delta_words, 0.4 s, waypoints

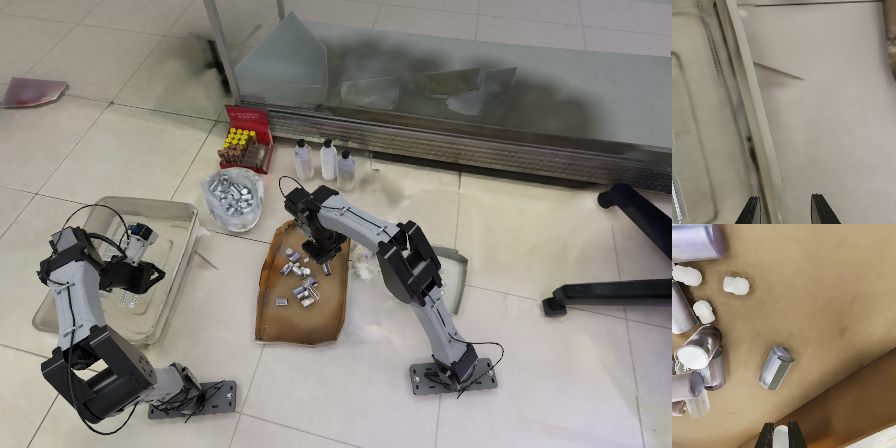R -45 914 453, 3 100 -4, 76 0 65, 9. L -451 824 374, 29 87 41, 93 -14 -35, 29. Camera 989, -2 85 52, 100 2 0

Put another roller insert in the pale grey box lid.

R right 1 up 21 away 3 tipaway 2 ccw 1 tipleft 2 close 7 L right 0 tipaway 0 close 1
